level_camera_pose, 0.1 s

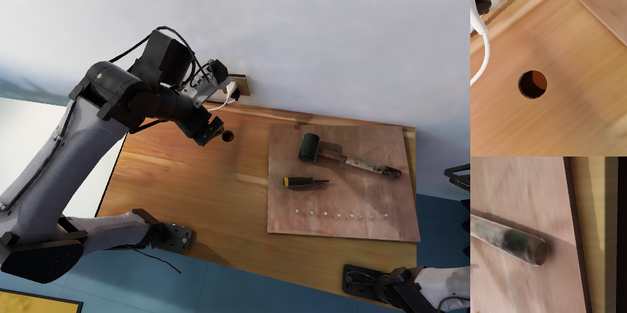R 470 627 141, -63 69 36, 66 72 -22, 51. L -118 488 263, 31 91 28, 65 1 -76, 92. Camera 722, -10 94 32, 99 11 0
R618657285437569536566572478051 L471622316531591528565501424092

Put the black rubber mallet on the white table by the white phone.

R618665285428533561530594486050 L489629315538591519540503409092
